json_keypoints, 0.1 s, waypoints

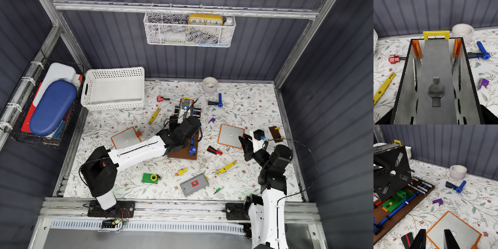R 271 -263 205, 84 48 -25, 49 -87 0, 21. L 371 -13 190, 87 -7 -49, -11 -99 -4, 82. Camera -100 -15 981, 48 -1 -88, 2 -100 2
{"right": {"points": [170.0, -320.6, 234.4, 261.0, -245.2, 205.0, 281.2, -280.8, 204.8]}, "left": {"points": [266.8, -4.1, 248.9, 365.3, -63.6, 187.6, 376.4, 37.6, 191.9]}}

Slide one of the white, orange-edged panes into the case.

{"right": {"points": [170.0, -319.7, 234.6, 260.9, -244.4, 204.9, 281.1, -279.6, 205.2]}, "left": {"points": [266.7, -4.4, 253.1, 365.0, -64.2, 191.8, 375.9, 37.2, 195.4]}}
